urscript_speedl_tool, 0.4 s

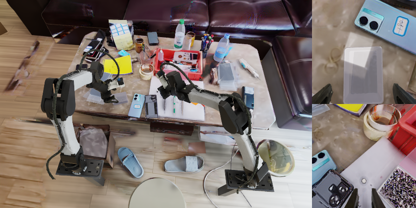R 36 864 650, -50 64 58, 76 1 65, 20. L -223 889 617, 49 86 13, 25 0 -97, 86. Camera 944, 1 85 53, 100 -1 0

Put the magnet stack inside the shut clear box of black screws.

speedl(in_tool([0.000, 0.000, 0.000, 0.00, 0.00, 0.00]), a=5) # right
rq_move(201) # right
speedl(in_tool([-0.021, 0.003, 0.035, 0.00, 0.00, 0.00]), a=5) # left
rq_move(22) # left
